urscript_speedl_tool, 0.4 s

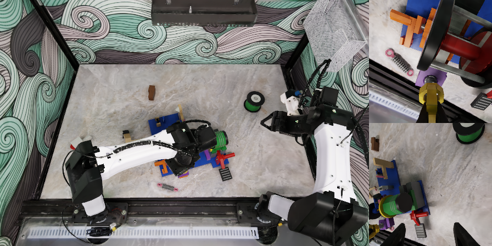R 307 669 359, -41 81 42, 89 45 0, 58. L 0 758 232, 0 100 0, 81 0 59, 10. Camera 890, 1 88 48, 100 -1 0

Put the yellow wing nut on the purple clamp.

speedl(in_tool([0.000, 0.000, 0.000, 0.00, 0.00, 0.00]), a=5) # right
rq_move(98) # right
speedl(in_tool([0.002, -0.004, 0.011, 0.01, -0.01, 0.00]), a=5) # left
rq_move(255) # left
